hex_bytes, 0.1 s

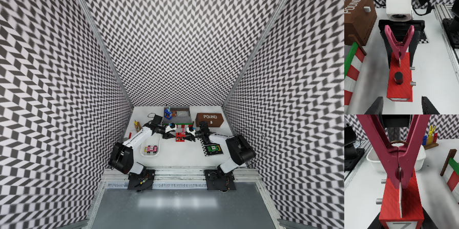R 96 762 380, -96 27 0, 0 1 100, 34. L 9 709 374, 85 52 0, 1 -1 -100, 46. Camera 896, -1 77 63, 100 1 0

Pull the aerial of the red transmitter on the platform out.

800800800800800800FFF7F57FC8007FF8147F9916
